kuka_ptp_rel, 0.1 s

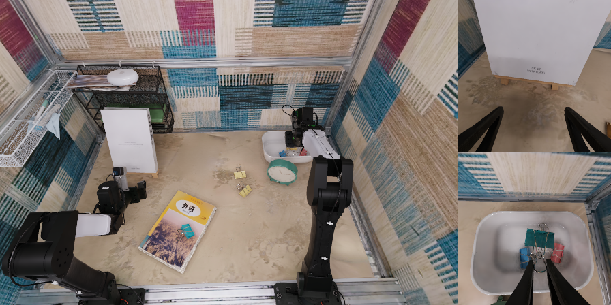R joints -6 125 105 -32 -1 -7, 565 -360 113, 59 -4 -81, 0 -100 6, 18. L joints 1 90 24 39 -1 -4, 391 314 81, 88 3 -47, 6 -100 4, 89. Camera -120 -75 884, 63 0 -77, -3 -100 -2

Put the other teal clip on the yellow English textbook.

R: PTP_REL {A1 2.14, A2 -1.10, A3 1.09, A4 -3.68, A5 0.15, A6 -0.30}
R: GRIP(0.0)
